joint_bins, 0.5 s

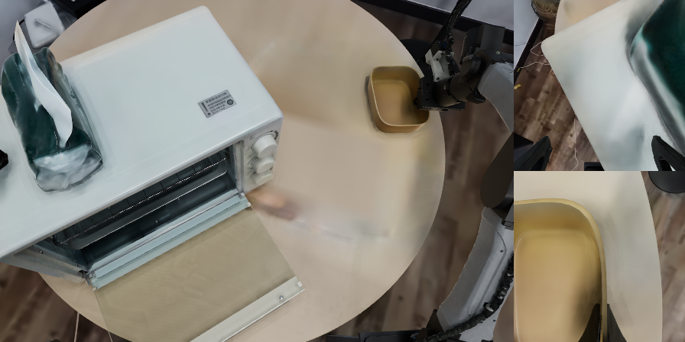R joints -16 136 109 -42 -13 -10, 528 -420 26, 39 11 -91, -2 -99 -13, 5. L joints 13 76 97 -84 5 11, 271 356 306, 46 1 -89, 2 -100 0, 93. Camera 58 -3 730, 40 -4 -92, -5 -100 2

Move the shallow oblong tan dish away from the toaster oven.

128 128 128 127 127 127 0 128 128 128 128 128 128 255
